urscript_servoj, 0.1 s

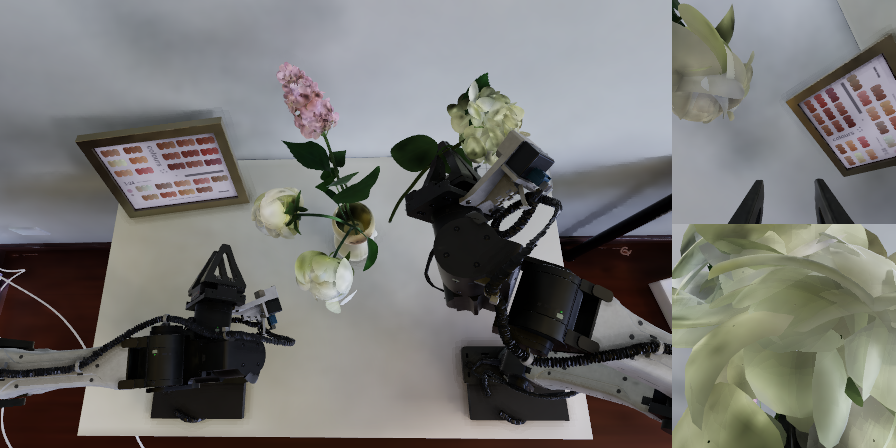R joints 65 64 75 -28 61 53, 250 -114 431, 99 6 -14, -3 -79 -61, 0. L joints -86 32 26 -48 -82 73, 174 220 226, 99 -1 -11, -8 60 -80, 36. Camera -4 -2 910, 32 4 -95, 0 -100 -4
servoj([1.1379, 1.1113, 1.3135, -0.4870, 1.0600, 0.9201]) # right
rq_move(255) # right
servoj([-1.4986, 0.5550, 0.4526, -0.8441, -1.4358, 1.2700]) # left
rq_move(159) # left

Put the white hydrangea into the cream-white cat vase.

servoj([1.1417, 1.1066, 1.3139, -0.4695, 1.0621, 0.9168]) # right
rq_move(157) # left
